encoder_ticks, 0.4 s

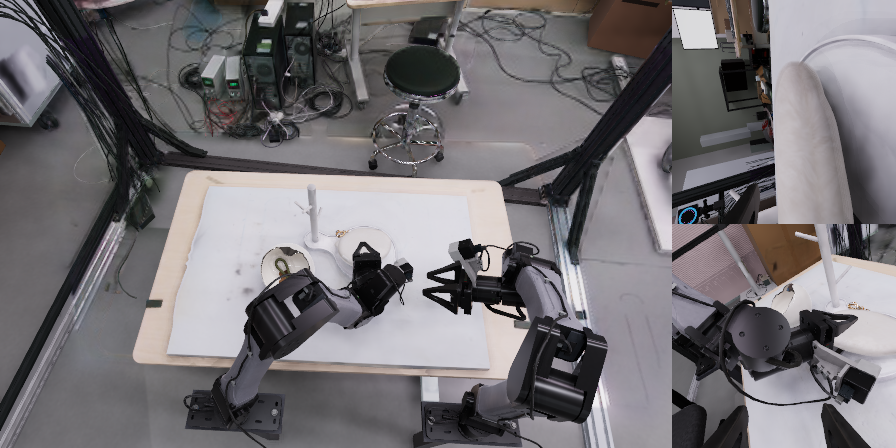R joints -15 87 53 -66 -72 -77, 256 -158 199, 19 93 -30, 86 -31 -40, 54. L joints -52 120 56 28 -51 60, 390 -18 77, 93 8 -36, -36 -3 -93, 44. Camera -104 34 1022, 52 2 -85, 5 -100 0
1874,3041,2653,1292,1234,1176,54,1457,3415,2690,2362,1467,2727,44

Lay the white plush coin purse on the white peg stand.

1874,3041,2653,1292,1234,1176,54,1371,3364,2627,2303,1409,2645,44
